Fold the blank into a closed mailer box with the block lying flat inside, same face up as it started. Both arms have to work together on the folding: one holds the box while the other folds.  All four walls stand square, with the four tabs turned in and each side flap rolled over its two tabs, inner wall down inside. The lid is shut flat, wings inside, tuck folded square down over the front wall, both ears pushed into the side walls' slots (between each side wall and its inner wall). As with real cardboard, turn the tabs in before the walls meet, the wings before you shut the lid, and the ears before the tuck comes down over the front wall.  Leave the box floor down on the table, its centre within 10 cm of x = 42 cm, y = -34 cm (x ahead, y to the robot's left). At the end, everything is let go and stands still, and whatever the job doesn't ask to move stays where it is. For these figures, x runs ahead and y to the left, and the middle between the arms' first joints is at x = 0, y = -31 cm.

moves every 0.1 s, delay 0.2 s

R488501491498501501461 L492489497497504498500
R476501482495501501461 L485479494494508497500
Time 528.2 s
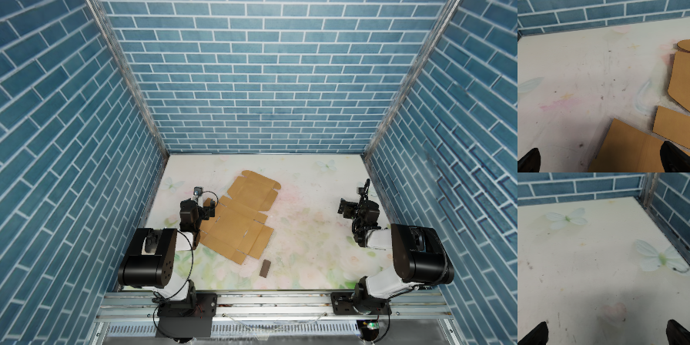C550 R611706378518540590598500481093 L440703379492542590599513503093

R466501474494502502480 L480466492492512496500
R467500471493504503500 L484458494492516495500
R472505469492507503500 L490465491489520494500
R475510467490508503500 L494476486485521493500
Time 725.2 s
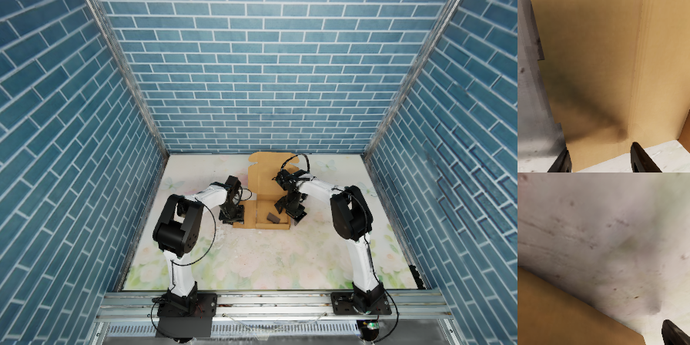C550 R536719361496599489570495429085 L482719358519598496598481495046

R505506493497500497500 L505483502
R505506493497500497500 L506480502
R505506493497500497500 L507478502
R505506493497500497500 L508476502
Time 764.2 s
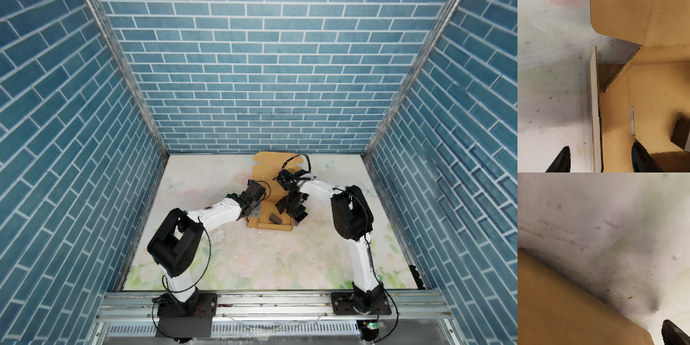C550 R537719360496599488569494428085 L495706370502586550599503490047

R503506496498499497500 L495510500
R503506496498499497500 L495510500499499503500
R503506496498499498500 L495511500499499503500
R503506496498499498500 L495511500499499503500
R503506496498499497500 L495510500499499503500
R502506496498499497500 L495509500
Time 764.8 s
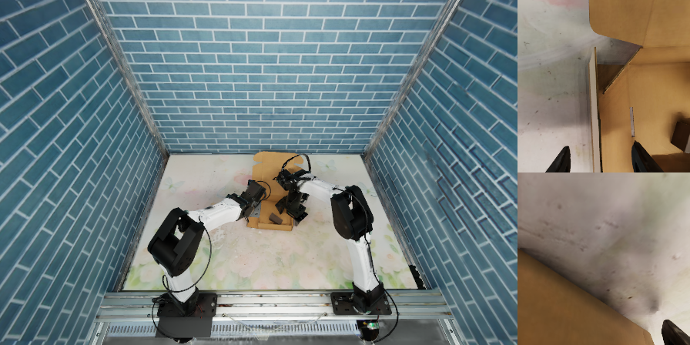C550 R537719360496599488569494428085 L495706370502586550599503490047

R503506496498499497500 L495509500
R503506496498499497500 L495509500
R503506496498499498500 L495509500
R504506496498499497500 L496508500
R503506496498499497500 L497506500
R503506496498499497500 L497503500
R503506496498499497500 L498502500
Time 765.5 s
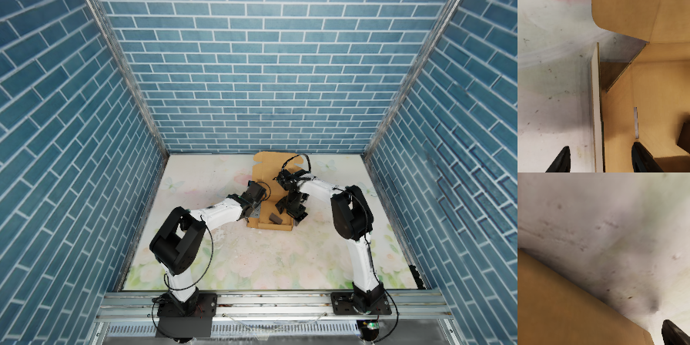C550 R537719360496599488569494428085 L494708370500587550599505491047

R503506496498499498500 L498502499
R503506496498499498500 L498502499
R503506496498499497500 L498502499
R503506496498499497500 L498502500
R503506496498499498500 L499502500
R503506496
R503506496498499497500
R503506496498499497500
R503506496498499498500
R503506496498499498500 L493501500
R503506496498499497500 L488501500
R502506496498499497500 L484499501
R503506496498499497500 L482494503
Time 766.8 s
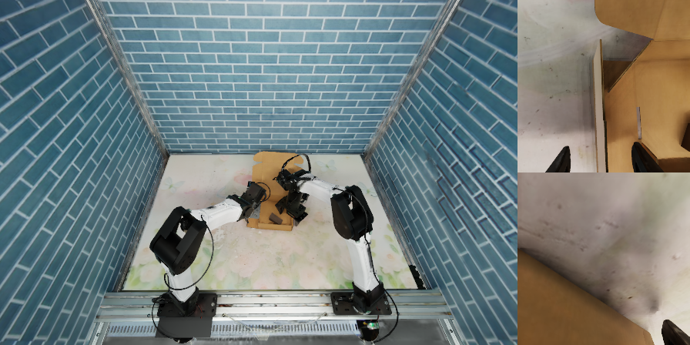C550 R537719360496599488569494428085 L492710369499587549599506491047

R503506496498499497500 L484490504502501498500
R503506496498499498500 L487487503503502497500
R503506496498499497500 L489485503503503496500
R503506496498499497500 L489486503503503496500
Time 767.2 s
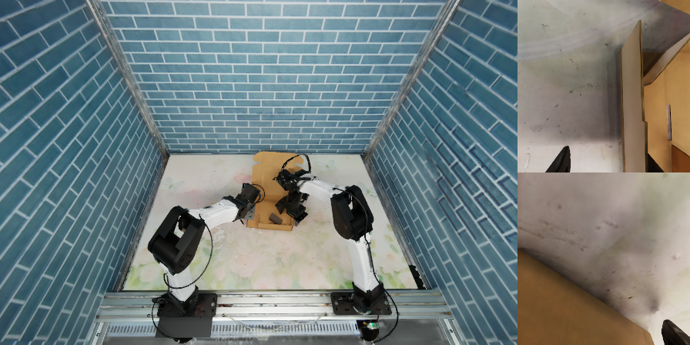C550 R537719360496599488569494428085 L486712370496588548599508493047

R503506496498499497500 L488487504503502497500
R503506496498499497500 L489489503503502497500
R503506496498499497500 L494489503502503497500
R503506496 L499488502502503497500
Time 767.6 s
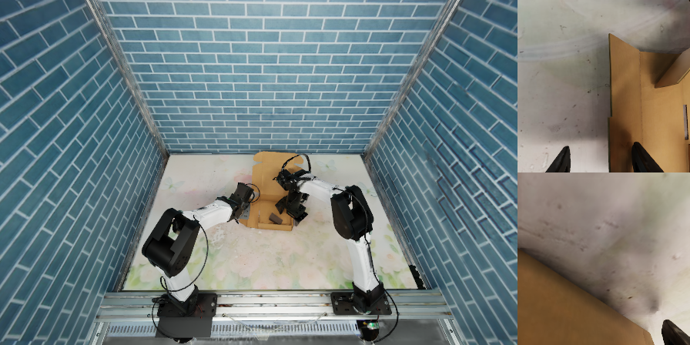C550 R537719360496599488569494428085 L482712370497588548600507493047

R504506496498499497500 L503487502503503497500
R503506496498499498500 L504486502503503497500
R503506496498499498500 L504487502503502497500
R503506496498499497500 L504487501502502497500
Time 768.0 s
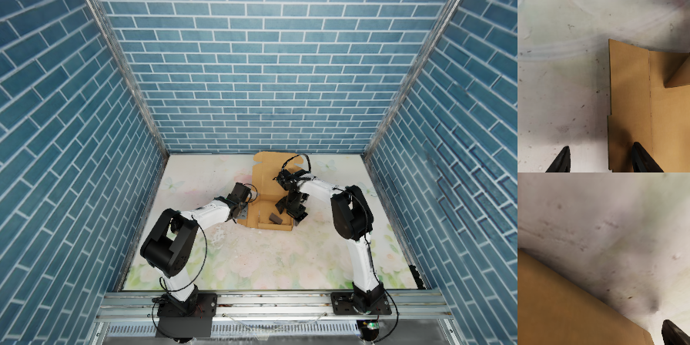C550 R537719360496599488569494428085 L480712370497588548599508493047

R503506496498499497500 L504479501502502497500
R503506496498499497500 L504472501503502497500
R503506496498499497500 L505465501503502497500
R503506496498499497500 L506459503503502496500
R503506496498499497500 L505457504503502496500
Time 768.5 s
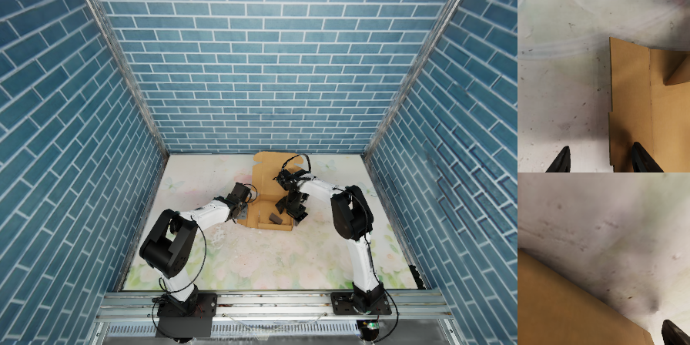C550 R537719360496599488569494428085 L480710370497588548599508493047

R504506496 L504459502502502497500
R503506496 L504469499501502497500
R503506496498499497500 L503477498500502498500
R504506496498499497500 L503483498
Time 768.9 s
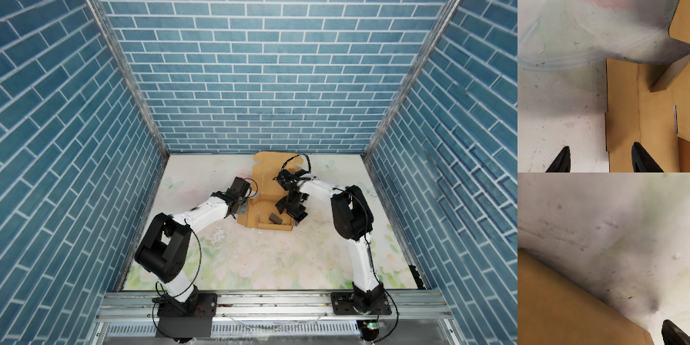C550 R537719360496599488569494428085 L481702371498587550600507493047

R503506496 L503484499501502497500
R503506496498499498500 L504483501502502497500
R503506496498499498500 L504483502502502497500
R503506496498499497500 L505483502502502497500
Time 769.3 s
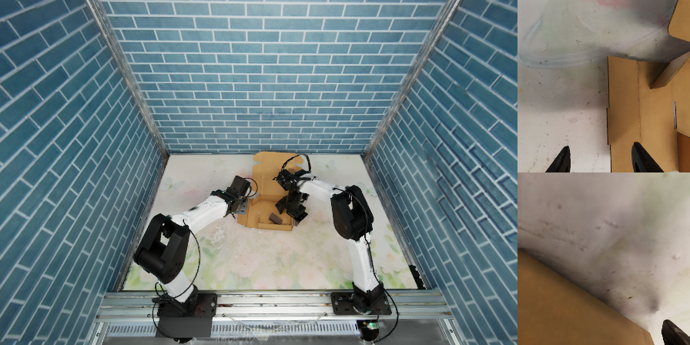C550 R537719360496599488569494428085 L480702370497588548599508493047

R503506496498499497500 L505483502502502497500
R503506496498499497500 L505482502503502496500
R503506496498499498500 L505482502503502496500
R503506496498499497500 L504482502503502496500
R503506496498499497500 L505482502503502496500
R503506496498499498500 L505482502503502497500
R503506496 L505482502503502497500
R503506496498499497500 L505482502503502496500
R503506496498499497500 L504482503503502496500
R503506496498499498500 L504482503503502496500
R503506496498499498500 L505482502503502497500
R503506496498499497500 L506482502503502497500
R503506496498499497500 L505482502503502497500
R503506496498499497500 L504482503503501497500
R503506496498499498500 L504482503503501497500
R503506496498499498500 L504482503503502497500
R503506496498499497500 L504482503503502497500
R503506496498499497500 L504482503503501497500
R503506496498499497500 L506483505499498490460
R503506496498499497500 L507484508495495484460
R503506496498499498500 L510485510492492479473
R503506496498499498500 L510490511490490477494
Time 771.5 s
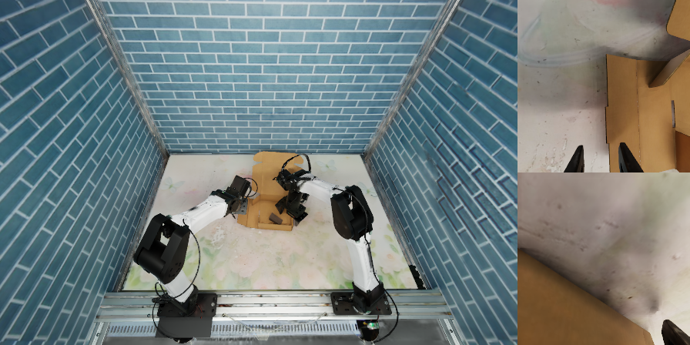C550 R537719360496599488569494428085 L481701371500588547600503494006

R503506496498499497500 L512497507487490477500
R503506496498499497500 L513499504485491476500
R503506496498499497500 L513497504485491475500
R503506496498499497500 L514494505486490475500
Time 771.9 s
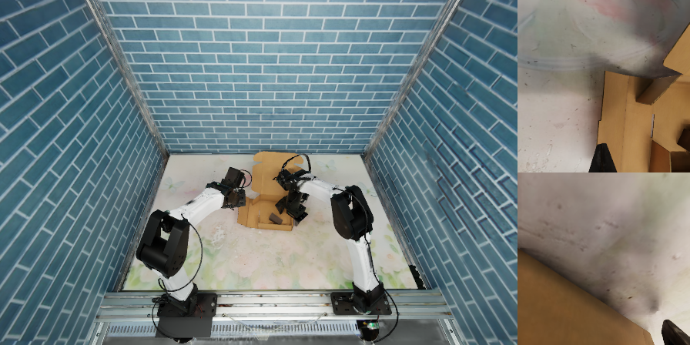C550 R537719360496599488569494428085 L482700376514592538598482509000

R503506496498499498500 L514493505486490475500
R503506496498499497500 L515493505486490475500
R503506496498499497500 L515493505486490474500
R503506496498499497500 L515493506486490474500
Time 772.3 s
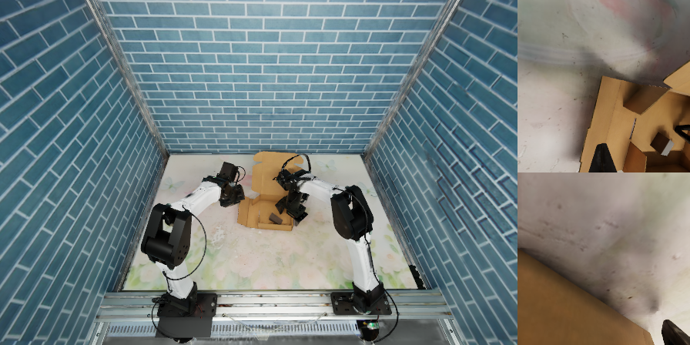C550 R537719360496599488569494428085 L483700378527592530591466522000

R504506496498499497500 L518495508489493478500
R503506496498499497500 L521496511492495482500
R503506496498499497500 L524498515495498487500
R503506496 L525499519498499491500
